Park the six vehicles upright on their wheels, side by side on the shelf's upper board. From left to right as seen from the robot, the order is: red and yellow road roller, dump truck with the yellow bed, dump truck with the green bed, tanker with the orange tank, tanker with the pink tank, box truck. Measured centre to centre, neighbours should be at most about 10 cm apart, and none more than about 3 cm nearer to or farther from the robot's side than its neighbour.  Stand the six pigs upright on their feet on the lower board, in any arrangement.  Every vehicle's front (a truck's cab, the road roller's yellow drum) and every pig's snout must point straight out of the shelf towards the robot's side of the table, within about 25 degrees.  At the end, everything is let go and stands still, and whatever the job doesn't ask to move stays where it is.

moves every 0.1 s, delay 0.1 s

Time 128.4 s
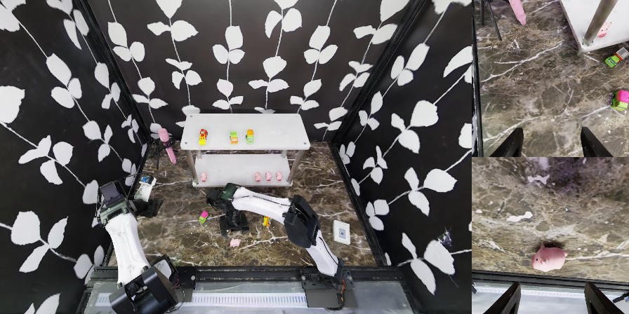C551 R503713313505595471598500520065 L422684340514577562597500477057

R493532494501502503500
R494524498501502503500
R496514500500502502500
R500509499499502500500
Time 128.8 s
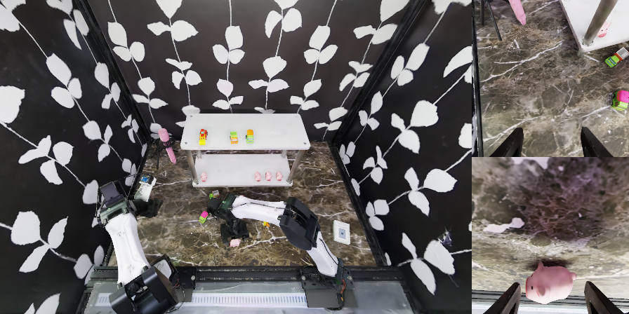C551 R504722310506596471598500521065 L422684340514577562597500477057

R500506499499501500495
R499505499499501500495
R498504500500501500495
R498504500500502500495
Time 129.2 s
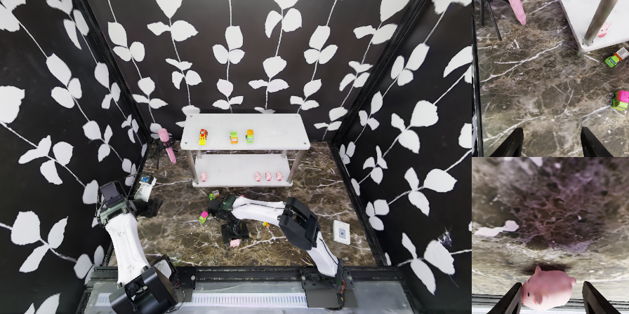C551 R505723310506596471598500521060 L422684340514577562597500477057

R498504500500502500495
R497504500499502500495
R498503500499501500495
R499503500500501500495
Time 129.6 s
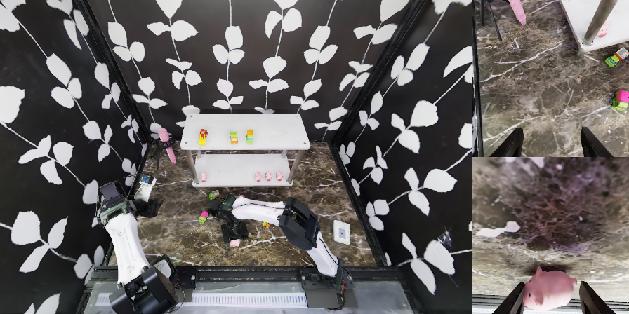C551 R504723310506596471598500520053 L422684340514577562597500477057

R499503500500501500495
R499503500499501500495
R500503499499500499495
R501503499499500499495
